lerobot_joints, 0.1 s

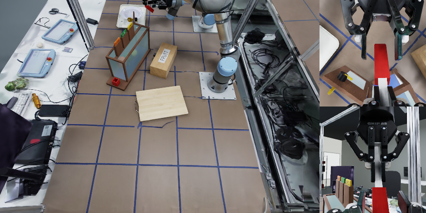R joints 84 -60 133 -272 -46 11, 514 -109 323, 76 61 22, 62 -78 2, 51. L joints -116 -121 -47 -104 84 -245, 557 -70 353, -8 -8 -99, -65 76 -1, 14. Camera 457 1128 1017, -2 -49 -87, -100 -2 4
{"right_j1.pos": 83.5, "right_j2.pos": -59.7, "right_j3.pos": 132.9, "right_j4.pos": -271.9, "right_j5.pos": -46.4, "right_j6.pos": 11.3, "right_grip.pos": 58, "left_j1.pos": -115.6, "left_j2.pos": -120.7, "left_j3.pos": -47.1, "left_j4.pos": -103.8, "left_j5.pos": 83.7, "left_j6.pos": -245.2, "left_grip.pos": 16}

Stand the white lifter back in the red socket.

{"right_j1.pos": 72.5, "right_j2.pos": -72.9, "right_j3.pos": 144.2, "right_j4.pos": -254.4, "right_j5.pos": -35.1, "right_j6.pos": 1.1, "right_grip.pos": 57, "left_j1.pos": -114.9, "left_j2.pos": -118.2, "left_j3.pos": -51.4, "left_j4.pos": -101.2, "left_j5.pos": 84.5, "left_j6.pos": -240.3, "left_grip.pos": 0}
